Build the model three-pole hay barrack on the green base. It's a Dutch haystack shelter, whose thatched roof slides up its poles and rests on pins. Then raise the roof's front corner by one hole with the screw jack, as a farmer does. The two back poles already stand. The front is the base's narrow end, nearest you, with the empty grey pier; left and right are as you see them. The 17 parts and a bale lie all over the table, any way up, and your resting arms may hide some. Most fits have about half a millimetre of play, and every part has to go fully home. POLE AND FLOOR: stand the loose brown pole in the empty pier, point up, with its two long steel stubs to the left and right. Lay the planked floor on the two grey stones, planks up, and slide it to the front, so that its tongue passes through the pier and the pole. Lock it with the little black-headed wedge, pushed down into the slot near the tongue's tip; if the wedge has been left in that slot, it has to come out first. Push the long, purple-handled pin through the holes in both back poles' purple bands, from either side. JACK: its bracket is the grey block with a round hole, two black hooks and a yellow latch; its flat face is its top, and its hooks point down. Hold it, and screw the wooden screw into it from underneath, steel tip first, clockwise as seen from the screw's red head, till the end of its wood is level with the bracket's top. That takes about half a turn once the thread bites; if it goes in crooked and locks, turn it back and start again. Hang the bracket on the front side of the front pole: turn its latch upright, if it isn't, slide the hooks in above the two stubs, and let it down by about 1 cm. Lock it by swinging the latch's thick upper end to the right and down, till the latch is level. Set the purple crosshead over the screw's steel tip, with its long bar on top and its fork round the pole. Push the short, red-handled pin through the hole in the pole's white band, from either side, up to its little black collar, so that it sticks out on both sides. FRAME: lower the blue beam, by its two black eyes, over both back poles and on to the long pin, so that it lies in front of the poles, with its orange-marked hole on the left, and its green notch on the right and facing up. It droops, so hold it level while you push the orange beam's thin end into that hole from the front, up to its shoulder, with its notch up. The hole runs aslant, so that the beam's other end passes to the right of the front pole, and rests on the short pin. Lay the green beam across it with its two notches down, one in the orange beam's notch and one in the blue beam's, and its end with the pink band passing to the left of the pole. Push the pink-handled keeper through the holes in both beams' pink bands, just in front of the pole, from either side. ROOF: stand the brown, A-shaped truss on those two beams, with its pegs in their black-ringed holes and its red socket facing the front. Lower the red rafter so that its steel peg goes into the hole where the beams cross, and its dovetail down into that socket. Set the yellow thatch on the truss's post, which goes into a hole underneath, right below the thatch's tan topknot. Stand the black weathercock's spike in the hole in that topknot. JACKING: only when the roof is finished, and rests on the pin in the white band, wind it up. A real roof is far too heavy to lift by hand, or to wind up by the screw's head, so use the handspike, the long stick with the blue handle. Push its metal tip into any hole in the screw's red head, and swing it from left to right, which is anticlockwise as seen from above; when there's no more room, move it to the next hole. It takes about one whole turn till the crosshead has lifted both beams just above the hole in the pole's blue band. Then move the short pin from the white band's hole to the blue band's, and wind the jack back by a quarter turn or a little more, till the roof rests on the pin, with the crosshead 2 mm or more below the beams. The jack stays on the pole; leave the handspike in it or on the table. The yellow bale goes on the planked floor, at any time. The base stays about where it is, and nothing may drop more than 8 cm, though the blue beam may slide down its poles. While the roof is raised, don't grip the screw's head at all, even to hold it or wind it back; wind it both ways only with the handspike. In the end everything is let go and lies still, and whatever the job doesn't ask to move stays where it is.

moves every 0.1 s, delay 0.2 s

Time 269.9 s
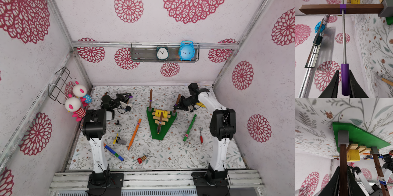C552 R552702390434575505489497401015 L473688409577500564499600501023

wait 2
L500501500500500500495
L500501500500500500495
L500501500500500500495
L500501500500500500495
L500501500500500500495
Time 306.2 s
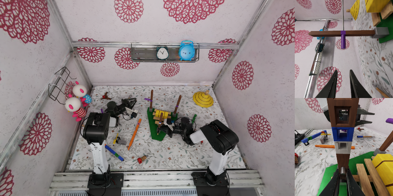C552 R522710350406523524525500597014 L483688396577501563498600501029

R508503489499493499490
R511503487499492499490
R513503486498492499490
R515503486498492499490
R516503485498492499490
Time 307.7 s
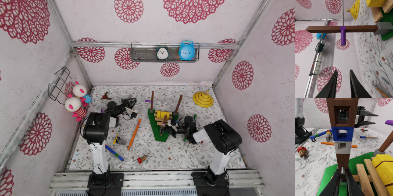C552 R527710348404522516516499599014 L483688396577501563498600501029

R504501496
R501501497
R500501498
R500501498
R500501498
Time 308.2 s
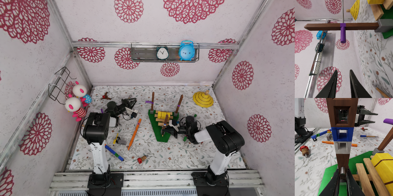C552 R529710347404523515516500599014 L483688396577501563498600501029

R500501498
R500501498
R500501498
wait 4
R500500499
R500500500500500500490
R500500500500500500516
R500500500500500500516
R499500500500500500513
R495495502
R494494503503499501500
R495494504503499501500
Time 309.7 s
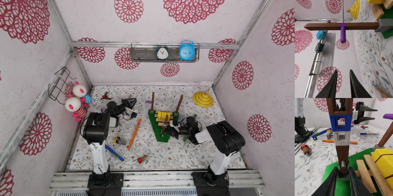C552 R531711346404524516517503599029 L483688396577501563498600501029

R503495497502497501500
R511498489500494500500
R520496489499496500500
R526496491499499500500
R525498492
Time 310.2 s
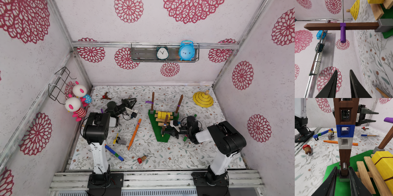C552 R532709346404523513514501599029 L483688396577501563498600501029

R520501492
R515502495498500499500
R512501497498501500500
R508502497
R505503497
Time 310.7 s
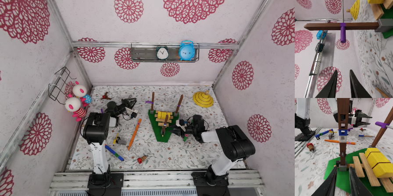C552 R540706346404522515515499599029 L483688396577501563498600501029

R503504496
R502504496
R502504496
R502504496
R502504496
R502503498
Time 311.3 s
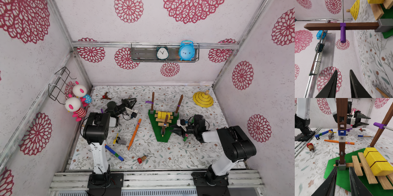C552 R541706346404522516516499599029 L483688396577501563498600501029

R501501499
hold
hold
hold
R512514503482512489500 L491524496477494504526
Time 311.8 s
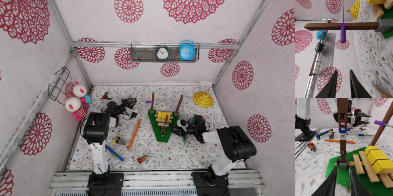C552 R541707345404522515516501599029 L483688396577501563498600501029

R523529506463524478500 L481548490453488509526
R538517511458536471500 L471536470443484513514
R548504515459542468500 L464514452442482517500
R556493509464544467500 L463501429448485518500
R561490503466545468500 L464500412450487519500
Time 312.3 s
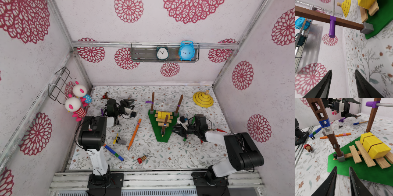C552 R547707348413542526536519591029 L479695393570529565494594465055

R566491489468546468500 L464508406453489519500
R571488479470547468500 L465514407457490519500
R570476471478544471500 L466532414456493519500
R568464469485542474500 L468547419455495518500
R558463470492535479500 L470550423456498517500
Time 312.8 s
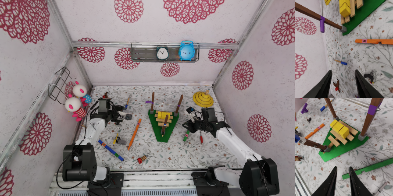C552 R565696350452577543582520554029 L467690368549570551487565425055

R549464474496529483500 L473546425458500516500
R538476480497521487500 L478535434464501513500
R529484485498517490500 L482526442469502510500
R521489492499512492500 L487517454476502507500
R514488497501508494500 L491512462481502504500
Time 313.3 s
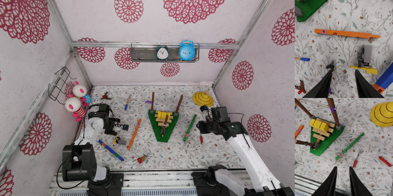C552 R581682341484586549597505523029 L457706345532594514483520404055

R510487502503506496500 L495508472486502502500
R507489504503504497500 L498506478489501500500
R506491504503504497500 L500505482491501500500
R506491505503504498500 L501504485493501499500
R506490506504504498500 L501503486493501499500
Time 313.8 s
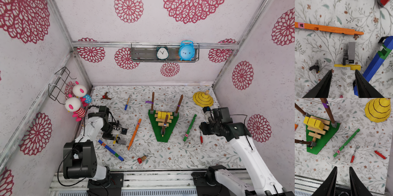C552 R584681339489587548598502518029 L453709338527596500482505402055

R505490506504503498500 L501503486494501499500
R505492505503503498500 L501502487494501499500
R503495504502502498500 L502502489495501499500
R502498503 L501501493496501499500
L501501496
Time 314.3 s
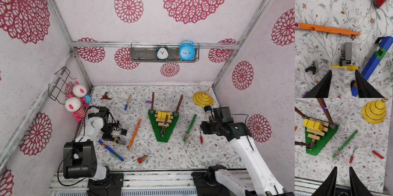C552 R585679340492586550599500516029 L453710335527596497482502402055

L501500498
hold
hold
L501499501
L501499502
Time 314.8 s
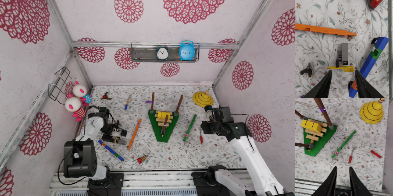C552 R586679340494586550599499514029 L453710334527596493481499402055

L501499502
L501499502
L501499502
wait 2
L506509508505499498500
L511519514508499495500
L512526510506499496500
L511526507504499498500
L509521505
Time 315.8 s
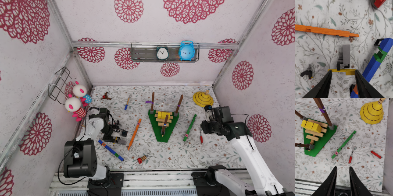C552 R586679340494586551599499514029 L455713334530595496482502402055

L508518504502499500500
L506514501500500500500
L505512498
L504509497
L503506498
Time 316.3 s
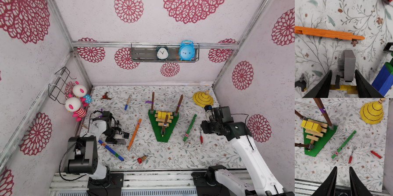C552 R586679340494586551599499514029 L457720334531595497481503402055

L503503501
L502502501
L502502501
L502502500
L501502500
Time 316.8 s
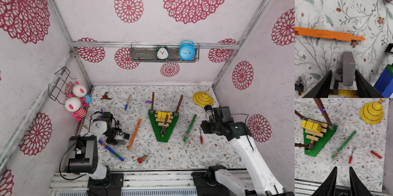C552 R586679340494586551599499514029 L458722334531595496481503402055

hold
hold
L500500499499500500460
L500500499499500500460
L500500499499500500463
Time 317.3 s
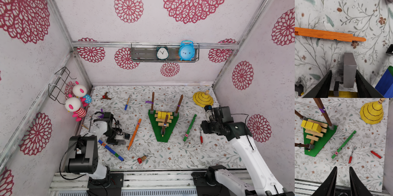C552 R586679340494586551599499514029 L458722334531595497481503402046

L500500499499500500466
L500500499499500500466
L500500499499500500466
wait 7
L487487501501502508490
L475474503503503517490
L466471520509505524490
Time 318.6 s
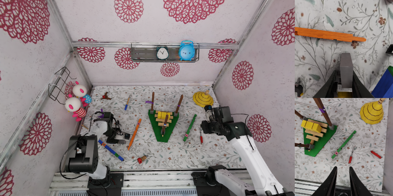C552 R586679340494586551599499514029 L458722334531595496481502402035

L461471537516506529490
L470489533514506524490
L479505524509506519490
L486515514505504512490
L490519508503503508490
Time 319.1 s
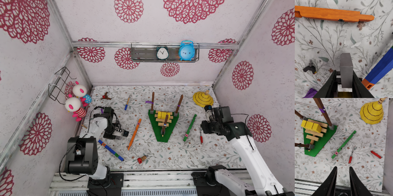C552 R586679340494586551599499514029 L450716340508600501477503403035

L492516503502502506490
L493511502502502505490
L494505504503502504490
L495503505504502503490
L495503505504502503490
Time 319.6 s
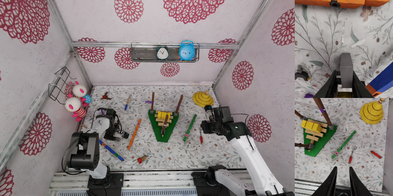C552 R586679340494586551599499514029 L448722340502600499475499403035

L495503505504502503490
L495503505504501503490
L495502505504501503490
L495503504503501503490
L495503503503501503490
L495502503503501503490
L495503503503501503490
L495503503503501503490
L495503503503501503490
L495502503502500503490
L495502503502500503490
L495502503502500503490
L496502503502500503490
L496502503502500503490
L498501502502501502490
L499501501501501501490
L499500501501501501514
L499500501501500501508
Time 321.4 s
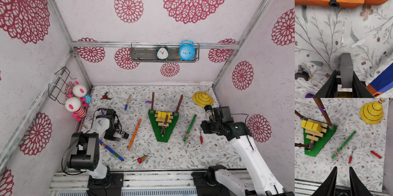C552 R586679340494586551599499514029 L448723340502600499473500404035

L499500501500500501507
L500498502
L501497502
L501496503
L501496503
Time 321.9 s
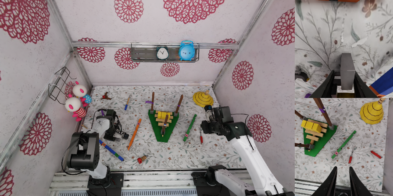C552 R586679340494586551599499514029 L447724340500600500473500404043

L500488496498500500500
L500480488495500500500
L500473491496500500500
L501468495499500500500
L501469499
L501473499502500500500
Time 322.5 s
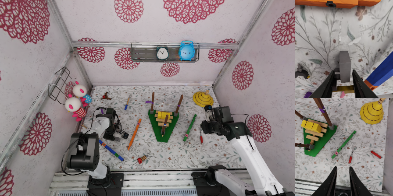C552 R586679340494586551599499514029 L448720339500600497473497404043

L500479500502500500500
L500483501503500500500
L500486502
L500489501
L500491500
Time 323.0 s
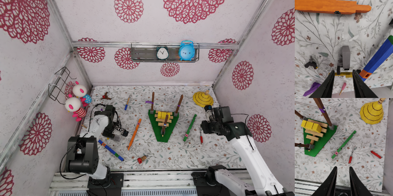C552 R586678340494586551599499514029 L448713340500600499473499404043

L500492500
L500492501
L500492501
L500493501
L500495501
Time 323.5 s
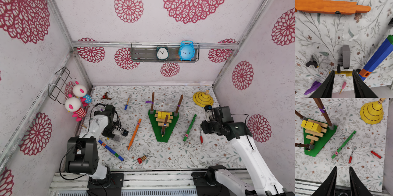C552 R586678340494586551599499514029 L448712340500600499473499404043

L500498500
hold
hold
hold
L499495498498497499513
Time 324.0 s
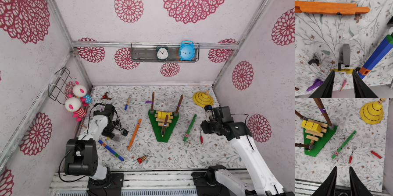C552 R586678340494586551599499514029 L448710340500600501473501404043

L498490495496494499513
L498488499498494499508
L498490501499495499500
L498496500499496499500
L498498499499497499500
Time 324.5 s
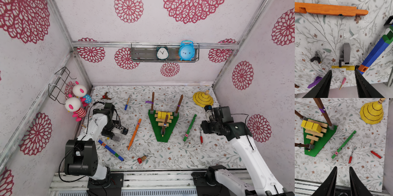C552 R586678340494586551599499514029 L448707341500600500475500403055

L498500499499497499500
L498501499499497499500
hold
hold
hold
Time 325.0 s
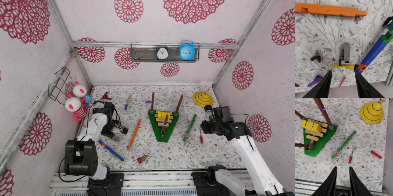C552 R586678340494586551599499514029 L448706341500600500476500403055

hold
hold
hold
hold
hold
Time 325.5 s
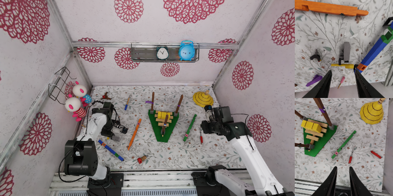C552 R586678340494586551599499514029 L447706341500600500478500402055

hold
L499512506503503499500
L497523512506506498500
L497532509504505498500
L498535503501505499500
L500530501500504499500
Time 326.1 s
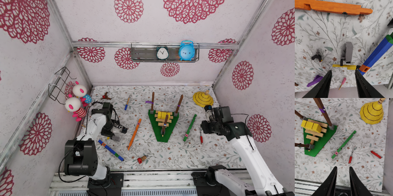C552 R586678340494586551599499514029 L446709342502600502478503403055

L501525500500503499500
L501520498499502500500
L501518494498502500500
L501514494498502500500
L501511494498502500500
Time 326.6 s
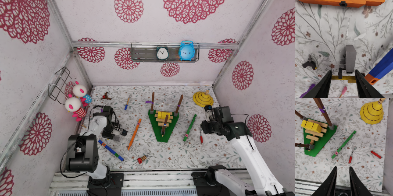C552 R586678340494586551599499514029 L446717342503600502476502403055

L501509496
L501508496
L501508496
L501508496
L501507496
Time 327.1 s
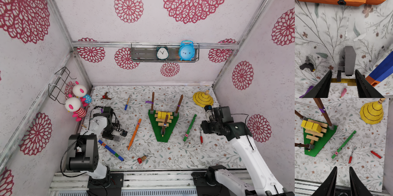C552 R586678340494586551599499514029 L446718342503600501476502403055

L500504497
L500502499
hold
L500500500500501500460
L500500500500501500460
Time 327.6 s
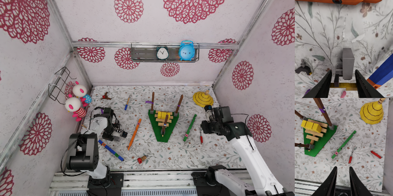C552 R586678340494586551599499514029 L446720341503600500475501403055

L500500500500500500463
L500500500500500500466
L500500500500500500466
L500500500500500500466
hold
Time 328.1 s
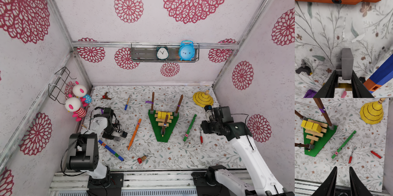C552 R586678340494586551599499514029 L446720341503600500474501403035

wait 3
R495498501503486491525 L508484497498495495490
R490497502506471482525 L517468494497490490490
R480496501508460476512 L539457503499486483490
R475496500509455474500 L557452515503484478490
R472496498510454474500 L575454516501484473490
R472496497511455474500 L583458512498484469490
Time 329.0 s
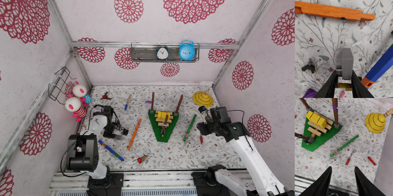C552 R581678340492585552590485540053 L452714341512599499481501402035

R470496496513455474500 L587459505492485468490
R468497496514455474500 L588461501488486467490
R465497497516454474500 L586462494484488469490
R463496499518455475500 L583463488481490471490
R459495503520455476500 L573465486482494476490
